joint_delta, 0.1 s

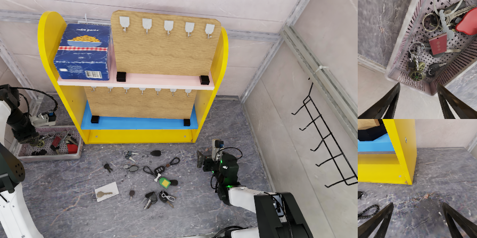R joints 3 88 19 41 -4 2, 368 -277 72, 88 11 -46, 9 -99 -6, 93. L joints 20 139 131 -79 -2 79, 455 470 87, 5 3 -100, -86 -51 -6, 67. Camera 1 2 861, 57 -16 -81, -9 -99 14

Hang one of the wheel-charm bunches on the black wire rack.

L490505510496433545502
